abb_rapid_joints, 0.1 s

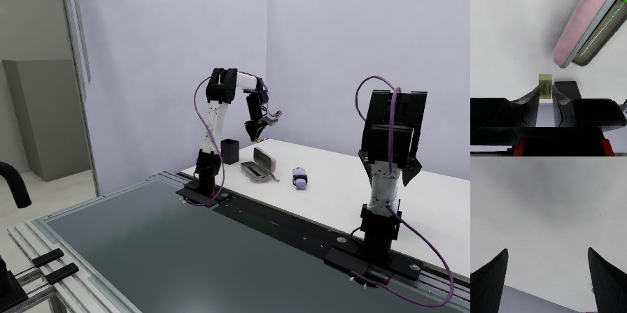R joints 8 59 49 -53 -9 -33, 214 -263 134, 40 21 -89, -66 74 -13, 93. L joints 7 109 96 -78 15 101, 360 347 128, 4 -26 -96, -100 4 -5, 20. Camera -708 -440 511, 72 61 -34, 65 -76 0
T_ROB_R: MoveAbsJ [8.5,59.4,48.6,-53.2,-9.5,-32.5], vmax, fine, tool0;
T_ROB_R: g_MoveTo 92.8;
T_ROB_L: MoveAbsJ [7.4,108.8,96.4,-78.0,14.9,100.8], vmax, fine, tool0;
T_ROB_L: g_MoveTo 20.0;

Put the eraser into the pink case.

T_ROB_L: MoveAbsJ [5.8,96.2,84.6,-74.9,16.8,103.8], vmax, fine, tool0;
T_ROB_L: g_MoveTo 0.0;
